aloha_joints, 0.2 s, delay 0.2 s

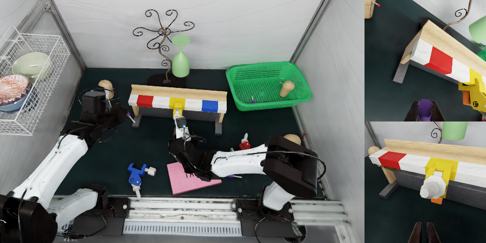R joints 69 94 43 23 46 25, 259 28 153, 89 31 -33, 30 -95 -6, 8. L joints -11 58 44 -24 6 -36, 315 233 202, 75 -25 -62, 16 -84 52, 15. Camera -153 -1 861, 54 1 -84, 2 -100 0
[-0.184, 1.018, 0.764, -0.412, 0.105, -0.634, 0.16, 1.201, 1.638, 0.746, 0.404, 0.808, 0.434, 0.08]

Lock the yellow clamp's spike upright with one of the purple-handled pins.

[-0.335, 1.134, 0.662, -0.099, 0.064, -1.201, 0.00, 1.201, 1.596, 0.679, 0.635, 0.855, 0.243, 0.08]
